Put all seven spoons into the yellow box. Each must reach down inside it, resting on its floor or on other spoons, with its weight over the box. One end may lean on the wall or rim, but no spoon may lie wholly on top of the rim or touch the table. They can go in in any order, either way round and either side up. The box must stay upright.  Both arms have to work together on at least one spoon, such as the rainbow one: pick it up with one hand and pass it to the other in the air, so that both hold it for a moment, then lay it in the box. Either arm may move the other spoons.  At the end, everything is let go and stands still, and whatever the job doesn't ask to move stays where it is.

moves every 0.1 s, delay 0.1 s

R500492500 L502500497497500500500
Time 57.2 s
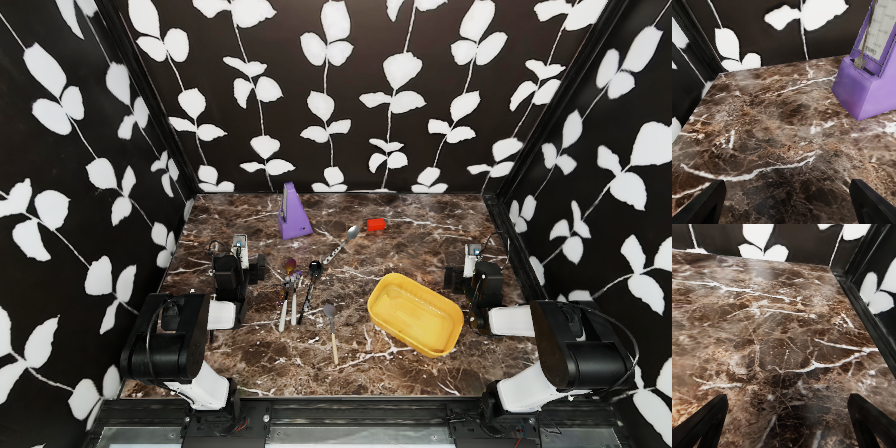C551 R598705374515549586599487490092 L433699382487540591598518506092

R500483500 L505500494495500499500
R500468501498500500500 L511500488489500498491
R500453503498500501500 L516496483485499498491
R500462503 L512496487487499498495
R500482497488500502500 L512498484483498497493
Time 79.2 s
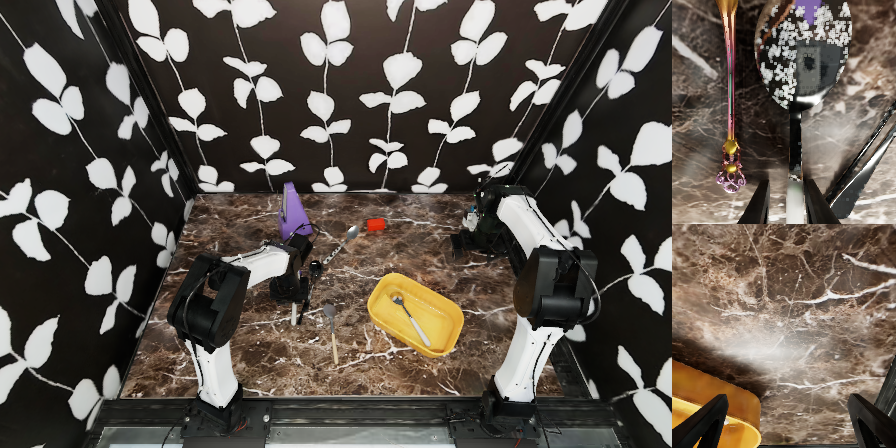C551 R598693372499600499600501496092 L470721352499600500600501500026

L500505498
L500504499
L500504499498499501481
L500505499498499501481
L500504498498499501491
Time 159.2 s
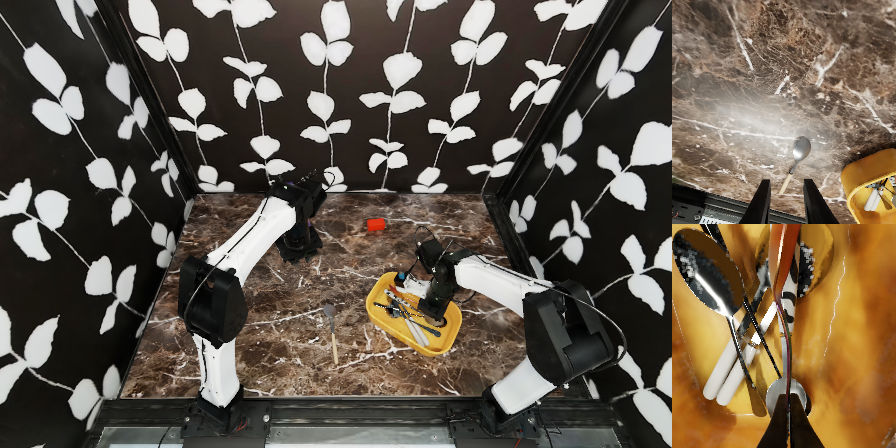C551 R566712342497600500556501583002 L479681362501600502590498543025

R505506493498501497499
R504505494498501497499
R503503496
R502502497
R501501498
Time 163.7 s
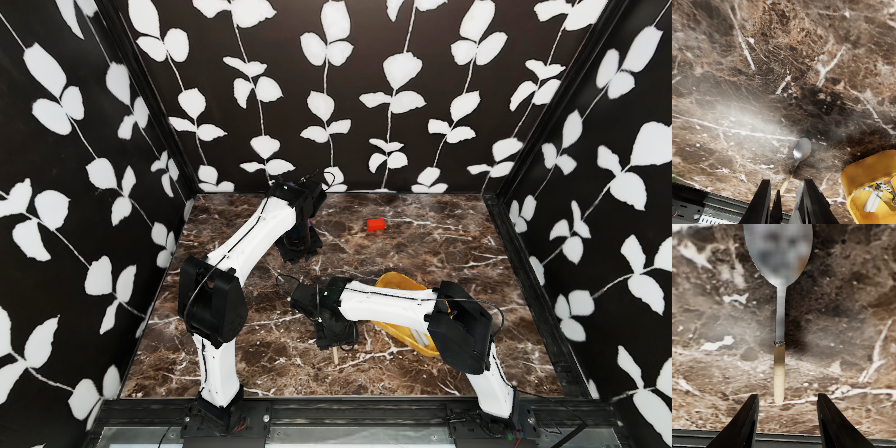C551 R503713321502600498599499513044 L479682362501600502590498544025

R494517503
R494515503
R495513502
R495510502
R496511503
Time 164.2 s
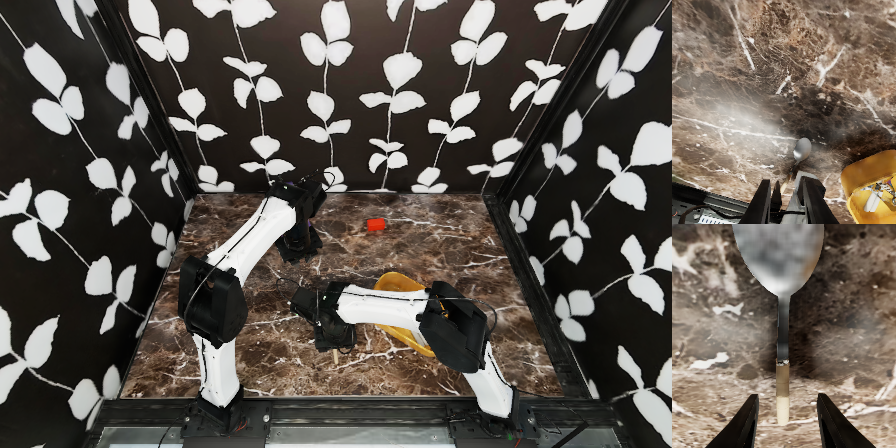C551 R502718321501600498599499511044 L479682362501600502590498544025

R496511504
R497511504
R497509504
R498506504
R498505504
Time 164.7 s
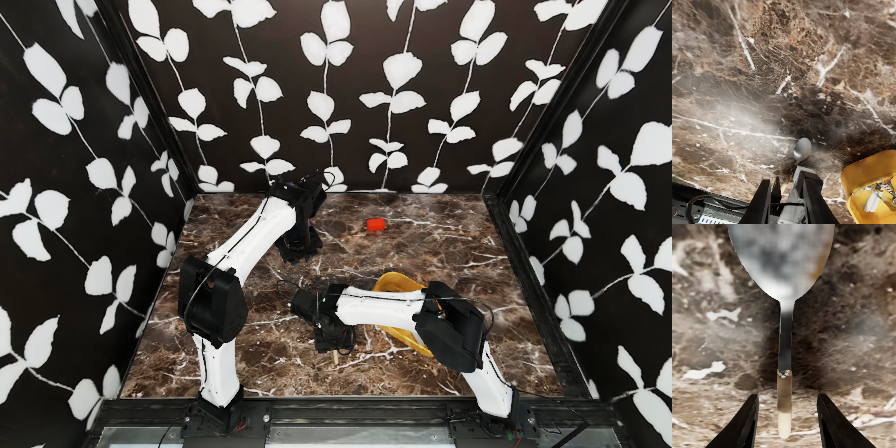C551 R502720321501600498599499511044 L479682362501600502590498544025

R498505504
R498505504
R498505504
R498505503
R498505502
R498505501
R498505501500499501463
R498504501500499501463
R503504501500499499481
R504503500
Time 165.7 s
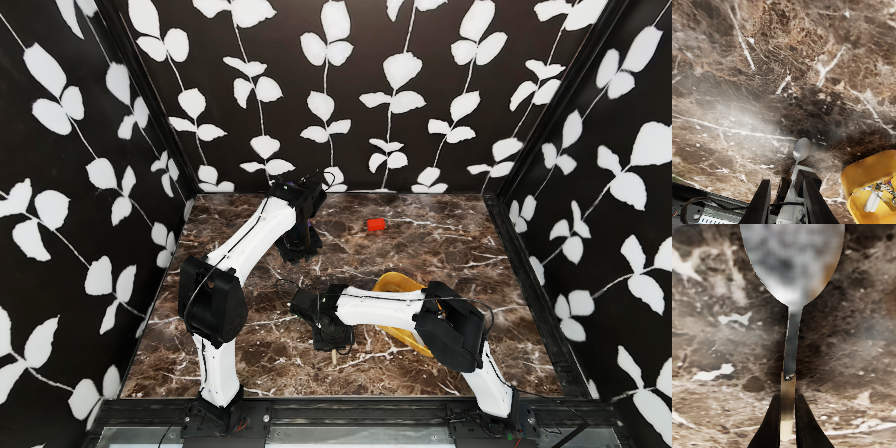C551 R500720322499600499599501511010 L479682362501600502590498544025

R504503500
R504503500
R504498499
R504493499
R507478499
R508462500500499498500
R520445502500493498500
R529429505500488500500
R542420507501482502500
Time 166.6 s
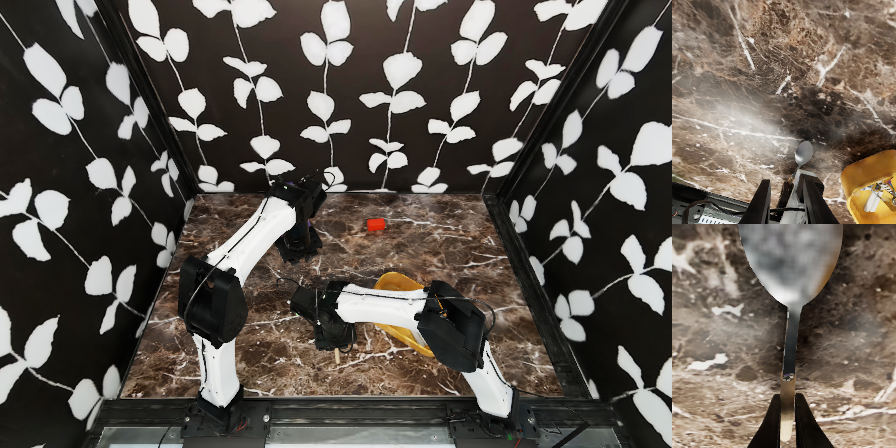C551 R503716322502600497599498514010 L479682362501600502590498544025

R533434505502485502500
R539440502501481501500
R545458499500480499500
R552465499500479498500
R554467502500480500500
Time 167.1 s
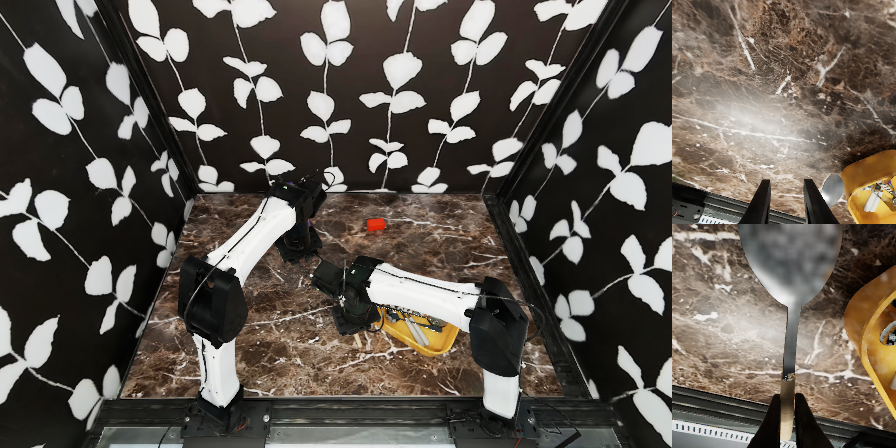C551 R516698325500600498595500533010 L479682362501600502590498544025

R551471503501481501500
R549477503501480501500
R549482501501480501500
R537484500502483501500
R536485501502483502500
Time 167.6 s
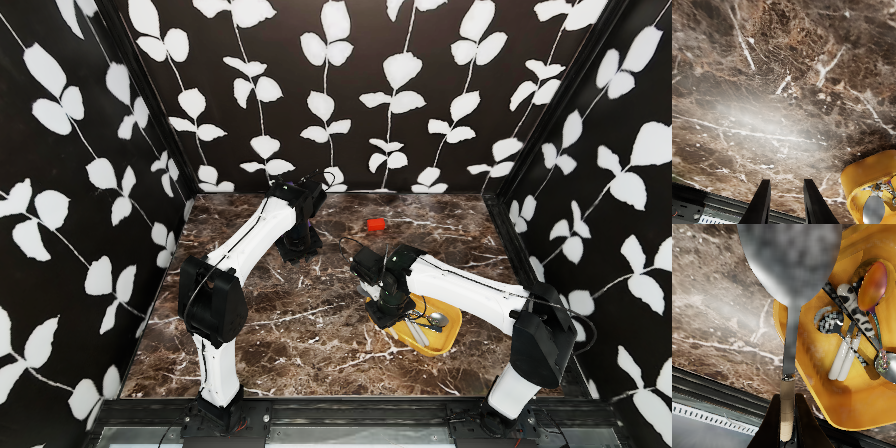C551 R536695328502600496587500550010 L479682362501600502590498544025

R537486503502482503500
R543488504502481503500
R531486503503485503500
R524497502504482503500
R521509501504480503500
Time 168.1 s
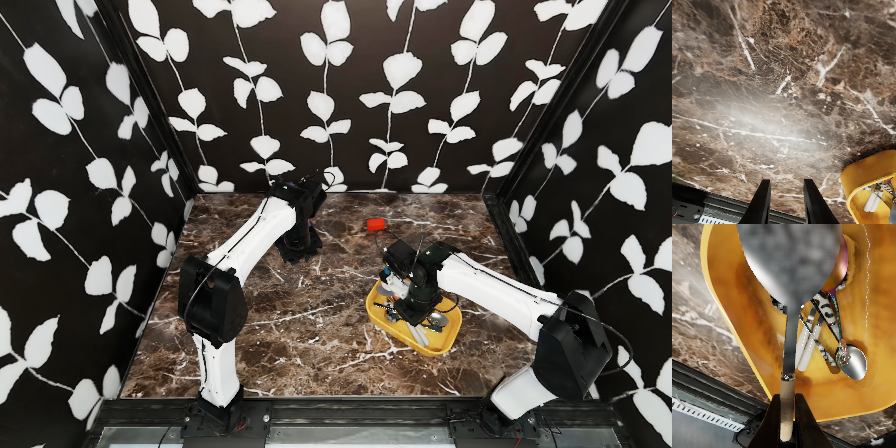C551 R551695330502600496578501563010 L479682362501600502590498544025

R523514502503481503500
R516516505504484504500
R505514508506485505500
R501513507506487505500
R499509507506490504500
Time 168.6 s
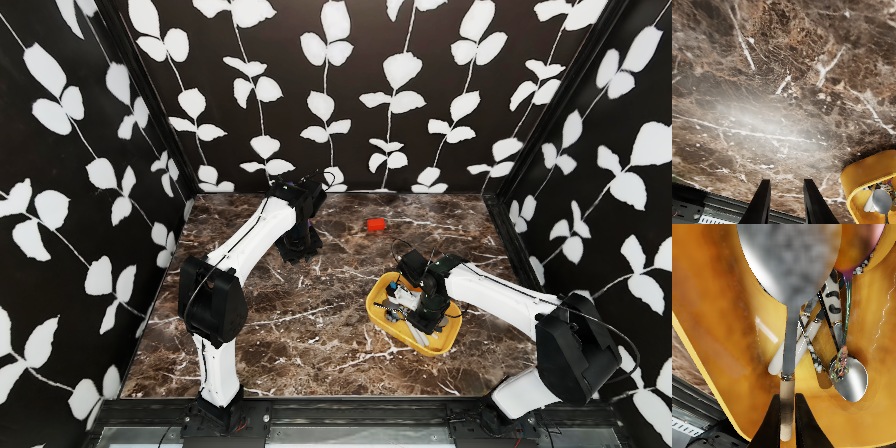C551 R559706328503600494565503576010 L479682362501600502590498544025

R498506507505492504500
R499504506504494503500
R499503505503496502500
R499503503502497502500
R499502503502498502500
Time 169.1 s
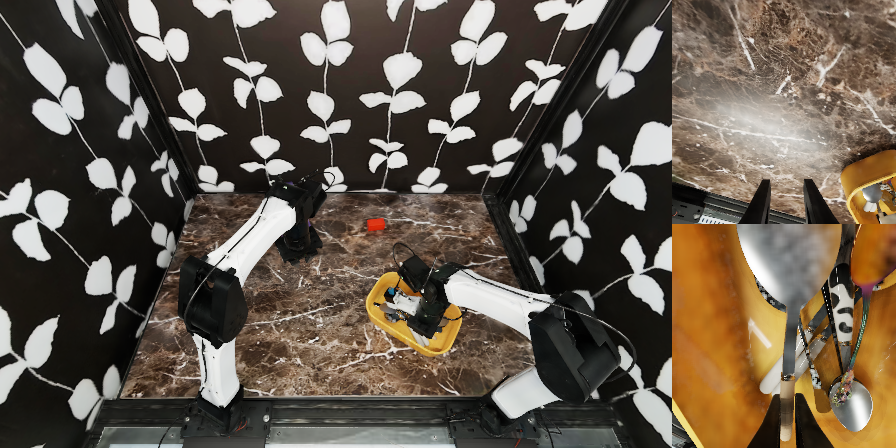C551 R559711329501600497559502581010 L479682362501600502590498544025

R500502502502498502500
R500502502
R500500502
R499497502
R499495502
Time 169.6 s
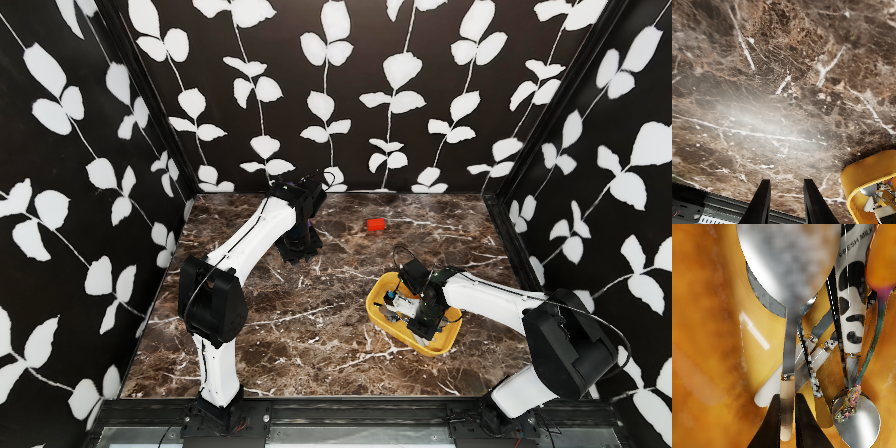C551 R559715330501600498557501582010 L479682362501600502590498544025

R499494501
R500494500
R500494499
R500494499
R500494499
R500494499
R499495499
R499496500
